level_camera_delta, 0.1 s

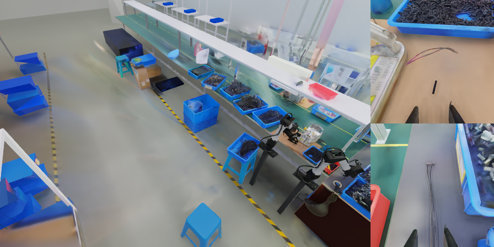R 1596 1550 1018, 69 57 45, 54 1 -84, 25. L 1302 1629 1463, 62 51 -60, -72 8 -69, 29. Camera 1645, 0 67 74, 100 0 0

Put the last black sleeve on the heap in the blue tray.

R500500500 L502495496498501498501
